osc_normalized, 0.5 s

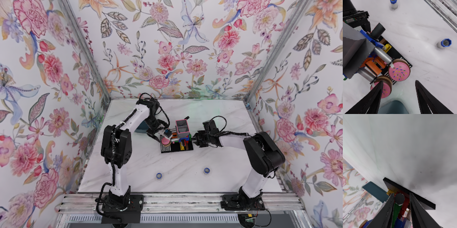R 356 -93 32, 39 46 -80, -87 -9 -48, 31. L 314 115 140, -18 -42 -89, -76 63 -14, 66. Camera -124 71 882, 63 -1 -77, 0 -100 1

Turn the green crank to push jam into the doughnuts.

[-0.002, 0.001, 0.001, 0.000, 0.000, 0.000, 0.36, 0.000, 0.000, 0.000, 0.000, 0.000, 0.000, -0.42]
